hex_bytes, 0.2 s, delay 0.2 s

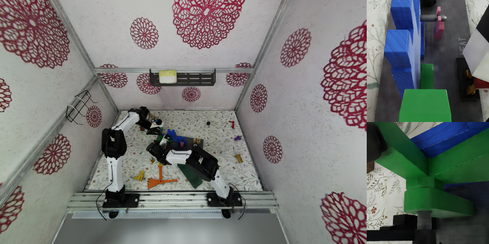R -183 812 454, -28 58 76, 80 59 -15, 16. L -164 753 519, 75 65 -13, -18 0 -98, 15. Camera 887, 0 77 64, 100 0 0

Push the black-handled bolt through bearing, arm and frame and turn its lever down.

800800800800800800FF97F77FD8027F98067F9A9B
